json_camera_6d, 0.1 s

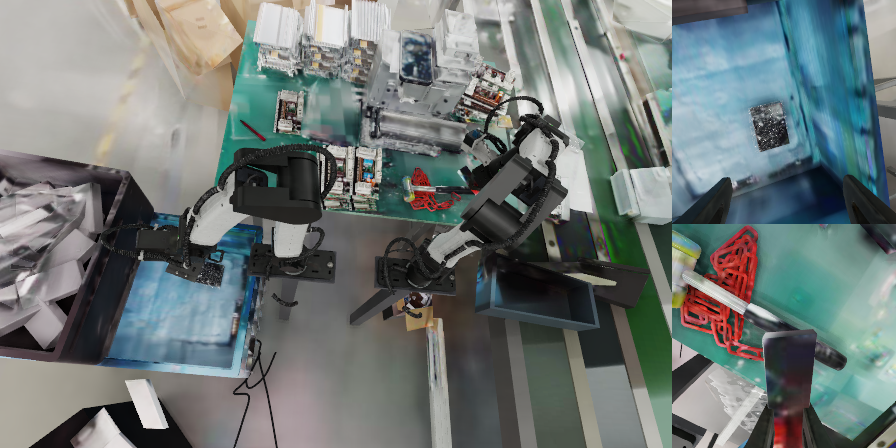R 358 -103 945, -22 22 95, 84 -45 30, 18. L -349 69 896, -37 12 92, 34 -90 26, 80. Camera 875, 16 -38 -91
{"right": {"position": [0.358, -0.103, 0.945], "rotation": [-0.493, -0.866, 0.087, 0.842, -0.449, 0.300], "gripper": 0.018}, "left": {"position": [-0.349, 0.069, 0.896], "rotation": [-0.863, -0.411, -0.292, 0.342, -0.903, 0.260], "gripper": 0.080}}

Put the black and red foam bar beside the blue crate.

{"right": {"position": [0.315, -0.104, 0.938], "rotation": [-0.463, -0.879, 0.112, 0.853, -0.408, 0.325], "gripper": 0.014}, "left": {"position": [-0.349, 0.069, 0.896], "rotation": [-0.863, -0.412, -0.292, 0.343, -0.903, 0.260], "gripper": 0.080}}
